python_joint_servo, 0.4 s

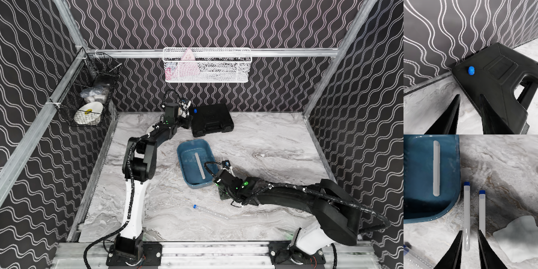R joints 55 91 49 -23 23 37, 250 -57 57, 54 11 -84, 22 -98 1, 25. L joints -13 138 105 3 14 6, 635 119 94, 77 -43 -48, -47 -88 3, 34. Camera -120 54 886, 62 0 -78, -1 -100 0
right.servo_j([0.962, 1.587, 0.862, -0.403, 0.396, 0.654])
right.gripper.move(0.025)
left.servo_j([-0.219, 2.405, 1.830, 0.054, 0.252, 0.110])
left.gripper.move(0.034)

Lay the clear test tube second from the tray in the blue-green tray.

right.servo_j([0.959, 1.625, 0.913, -0.392, 0.420, 0.662])
left.servo_j([-0.215, 2.345, 1.825, 0.094, 0.278, 0.108])
left.gripper.move(0.035)
